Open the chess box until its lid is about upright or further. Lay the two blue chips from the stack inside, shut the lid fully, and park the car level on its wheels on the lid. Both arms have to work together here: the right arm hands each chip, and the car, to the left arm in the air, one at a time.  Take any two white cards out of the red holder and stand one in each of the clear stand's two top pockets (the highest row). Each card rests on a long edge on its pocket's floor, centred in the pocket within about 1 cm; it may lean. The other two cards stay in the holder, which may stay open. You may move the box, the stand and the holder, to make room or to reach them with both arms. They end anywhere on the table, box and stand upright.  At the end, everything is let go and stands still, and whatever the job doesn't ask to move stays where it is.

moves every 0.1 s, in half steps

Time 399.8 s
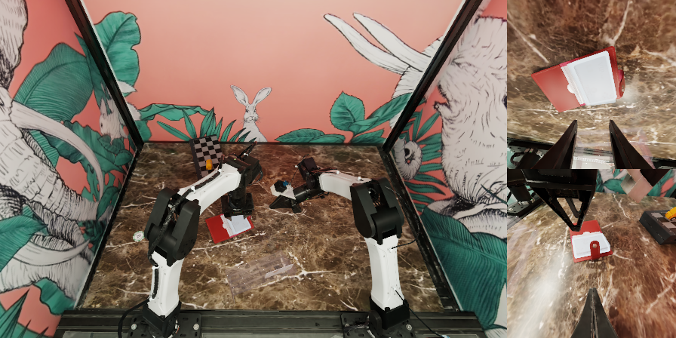C551 R520704371415550485482499598000 L489701360495600496598505520042

L501526539510460494500
L501518531507472495500
L500516525507476495500
L497516521506480497500
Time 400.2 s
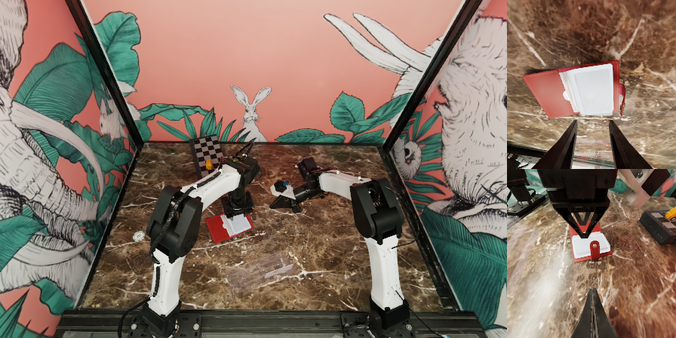C551 R520704371415550485482499598000 L489705363497600497595504532042

L495516520506482497500
L495516520505482496500
L495516520505482496500
L495516520505484496500
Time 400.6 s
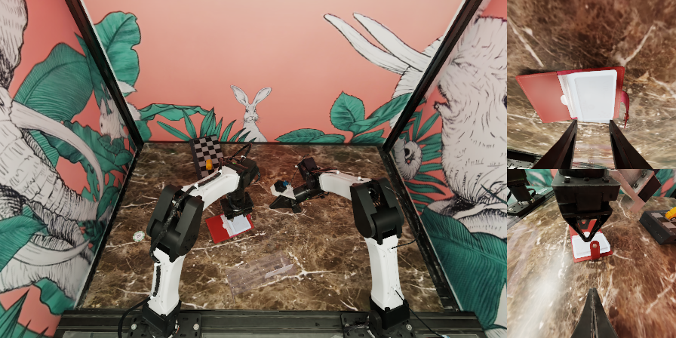C551 R520704371415550485482499598000 L489708364498600498592503540042

L495514518504486498500
L496508516505488498500
L497502514505492498500
L497500514505494498500
